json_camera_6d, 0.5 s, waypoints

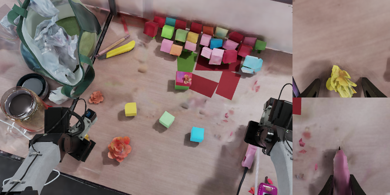R 348 117 912, 10 6 99, 95 30 -11, 26. L -210 147 949, 16 12 98, 84 50 -20, 70. Camera 953, 0 -36 -93
{"right": {"position": [0.348, 0.117, 0.912], "rotation": [0.305, -0.952, 0.029, 0.947, 0.300, -0.114], "gripper": 0.026}, "left": {"position": [-0.210, 0.147, 0.949], "rotation": [0.509, -0.860, 0.018, 0.845, 0.496, -0.202], "gripper": 0.070}}

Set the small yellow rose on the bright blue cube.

{"right": {"position": [0.348, 0.115, 0.911], "rotation": [0.304, -0.952, 0.022, 0.947, 0.300, -0.114], "gripper": 0.000}, "left": {"position": [-0.208, 0.145, 0.949], "rotation": [0.508, -0.861, 0.023, 0.845, 0.493, -0.209], "gripper": 0.056}}
